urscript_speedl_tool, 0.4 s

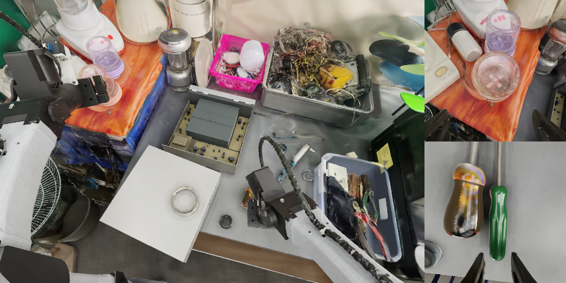R 146 661 131, 1 99 15, 100 -1 -5, 32. L -334 422 410, -16 56 81, 98 -3 21, 93. Camera 699, 0 86 51, 100 -1 0

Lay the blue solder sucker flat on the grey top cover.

speedl(in_tool([-0.004, 0.000, 0.024, 0.00, 0.00, 0.00]), a=5) # right
rq_move(165) # right
speedl(in_tool([0.000, 0.000, 0.000, 0.00, 0.00, 0.00]), a=5) # left
rq_move(0) # left
